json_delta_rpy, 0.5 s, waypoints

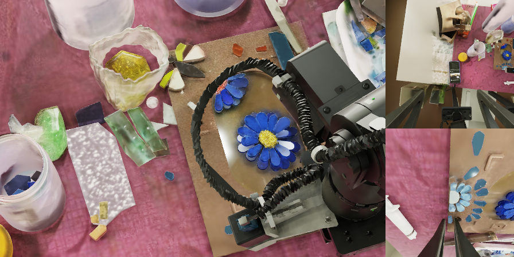R 298 -168 16, -1 -2 -100, 100 -6 -1, 16. L 280 272 307, 47 0 -88, 0 -100 0, 94. Camera 150 46 772, 36 -14 -92, -35 -94 0

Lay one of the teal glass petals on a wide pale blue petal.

{"right": {"position": {"x": 1.2, "y": 0.6, "z": 10.7}, "rotation": {"roll": 0.3, "pitch": -0.4, "yaw": -0.4}, "grip": 0.03}}
